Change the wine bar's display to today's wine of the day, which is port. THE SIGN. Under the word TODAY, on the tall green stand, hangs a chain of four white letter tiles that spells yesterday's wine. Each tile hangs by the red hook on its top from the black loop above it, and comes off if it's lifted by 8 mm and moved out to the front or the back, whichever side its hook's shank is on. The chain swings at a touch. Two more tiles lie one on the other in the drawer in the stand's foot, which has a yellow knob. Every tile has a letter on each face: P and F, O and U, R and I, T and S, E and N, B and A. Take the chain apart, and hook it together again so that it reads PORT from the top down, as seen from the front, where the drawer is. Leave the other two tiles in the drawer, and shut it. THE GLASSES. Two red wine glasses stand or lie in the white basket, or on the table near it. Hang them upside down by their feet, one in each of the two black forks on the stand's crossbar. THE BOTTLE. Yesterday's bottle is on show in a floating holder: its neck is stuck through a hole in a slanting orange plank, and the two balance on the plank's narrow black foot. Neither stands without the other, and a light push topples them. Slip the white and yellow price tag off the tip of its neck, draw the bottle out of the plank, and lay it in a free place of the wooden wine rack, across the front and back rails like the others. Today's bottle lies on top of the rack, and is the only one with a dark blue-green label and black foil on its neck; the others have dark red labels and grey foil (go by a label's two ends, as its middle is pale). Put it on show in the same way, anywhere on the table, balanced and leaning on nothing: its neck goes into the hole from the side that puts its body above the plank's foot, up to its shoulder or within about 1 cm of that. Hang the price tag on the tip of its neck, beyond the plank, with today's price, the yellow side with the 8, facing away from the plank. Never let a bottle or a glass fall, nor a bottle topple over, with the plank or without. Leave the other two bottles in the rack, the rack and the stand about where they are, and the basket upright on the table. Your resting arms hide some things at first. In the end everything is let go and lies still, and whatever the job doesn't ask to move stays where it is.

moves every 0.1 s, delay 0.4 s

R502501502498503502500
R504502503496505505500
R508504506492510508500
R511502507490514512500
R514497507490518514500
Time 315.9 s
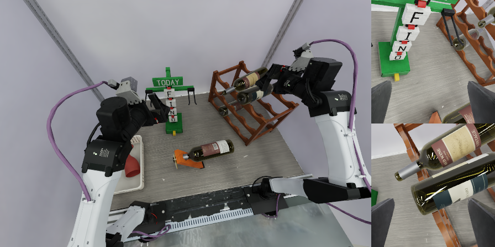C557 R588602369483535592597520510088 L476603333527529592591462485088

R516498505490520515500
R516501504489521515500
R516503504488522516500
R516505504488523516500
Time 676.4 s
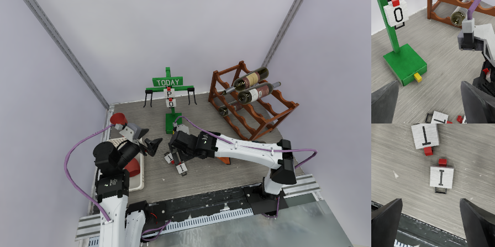C557 R496669307464587534587518546069 L470628320557508582582501443072

R511534483493500487500
R512529484494500488500
R510523486494500489500
R508518488495500489500
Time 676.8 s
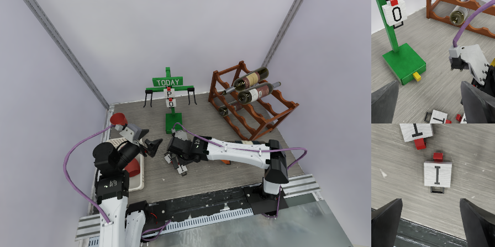C557 R496678305472591531589513544069 L470628319557509582582500443072

R507516488494500489500
R506515489494500489500
R507512489495500490500
R507510490495499489500
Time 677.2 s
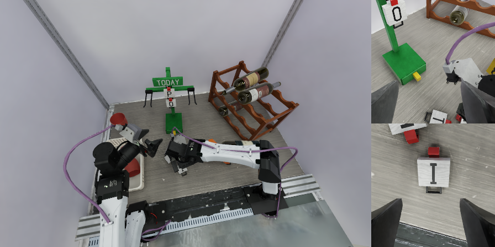C557 R497685303479594527590508543069 L470628319557509582582500443072

R507509491494499489500
R507507491495499490500
R510507492496500491500
R513505492497500492500
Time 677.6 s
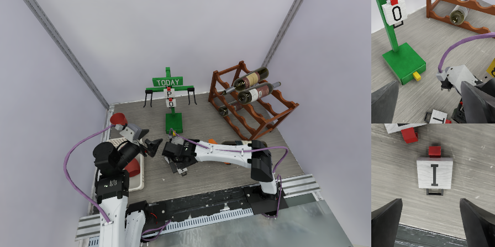C557 R496688302483596523590505543069 L470628319557510582582500443072

R512504493498500493500
R511504494498500494500
R510503494498500494500
R508503495499500495500
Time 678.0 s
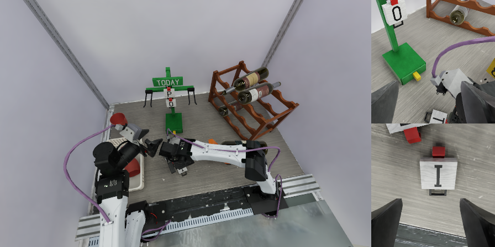C557 R495689302487597521590503544069 L470628319557510582582500443072

R506503496499500496500
R504502497
R502501497
hold
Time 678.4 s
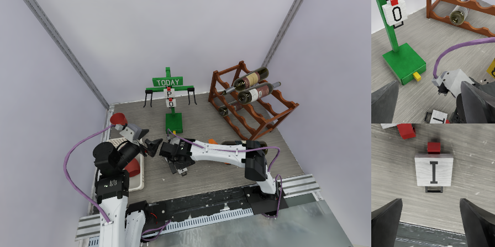C557 R497689301490598520590501544069 L470628319557509582582500443072

hold
hold
hold
hold
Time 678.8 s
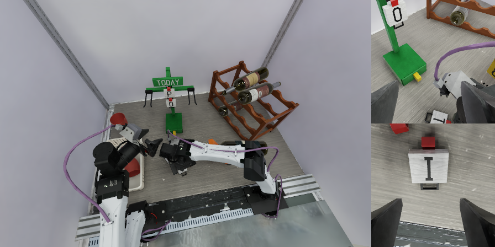C557 R498690300493598519590498544069 L470628319557509582582500443072

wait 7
R498509501
R498518501
R499519501
R502524500
R502524500
R502523500
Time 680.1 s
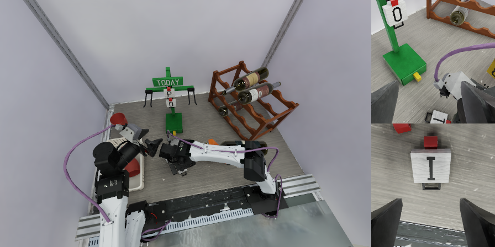C557 R497690300491598519590500544069 L470628319557509582582500443072

R502522500
R502519499
R503517499
R503517499
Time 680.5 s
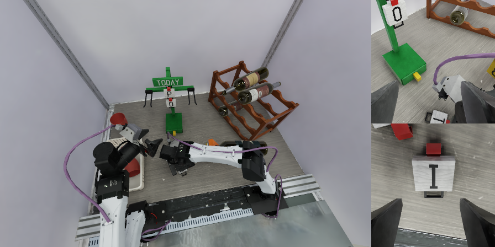C557 R497695300490598519590500544069 L470628319557509582582500443072

R504518499
R504518499
R505515499
R505512499
